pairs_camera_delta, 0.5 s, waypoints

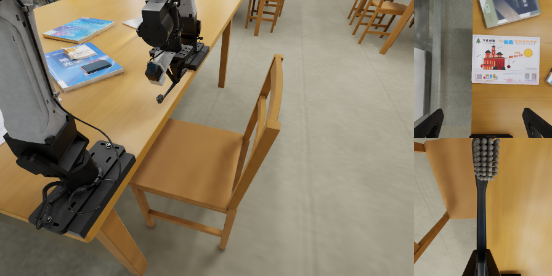R -93 -177 622, 3 65 76, -94 -25 25, 11. L -510 -145 227, -47 51 72, 26 -70 67, 95. Camera 391, 3 -69 -72

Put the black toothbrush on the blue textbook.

R: position x=-148 y=-59 z=-4 rotation rx=+0.9 ry=+28.6 rz=+33.7 grip=-7
